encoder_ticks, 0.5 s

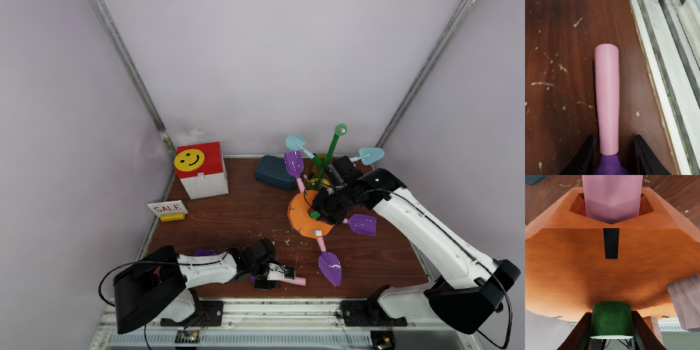R joints 31 85 89 -73 -12 69, 256 -110 232, 17 35 -92, -56 -74 -38, 32. L joints -57 85 30 -4 24 36, 102 10 15, -11 -62 -78, -98 17 0, 41. Camera -49 63 800, 64 1 -77, 0 -100 -1
2396,3010,3060,1212,1912,2831,32,1394,3017,2389,2004,2321,2456,41

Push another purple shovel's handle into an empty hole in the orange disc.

2396,3010,3060,1214,1912,2831,0,1389,3037,2391,2035,2312,2436,41
